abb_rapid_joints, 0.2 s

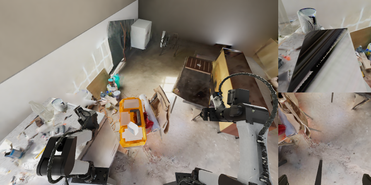R joints -13 77 98 -83 -6 -12, 278 -356 318, 48 -1 -88, 1 -100 1, 93. L joints 3 85 26 30 -45 -20, 337 447 121, 58 74 -35, 78 -63 -2, 56. Camera -59 24 865, 66 3 -75, 5 -100 1
T_ROB_R: MoveAbsJ [-12.6,77.2,98.1,-83.0,-5.5,-11.8], vmax, fine, tool0;
T_ROB_R: g_MoveTo 93.2;
T_ROB_L: MoveAbsJ [2.9,84.7,26.0,29.5,-44.7,-20.1], vmax, fine, tool0;
T_ROB_L: g_MoveTo 55.7;

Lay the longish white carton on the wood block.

T_ROB_L: MoveAbsJ [2.9,86.7,25.0,32.2,-44.4,-20.1], vmax, fine, tool0;
T_ROB_L: g_MoveTo 15.1;
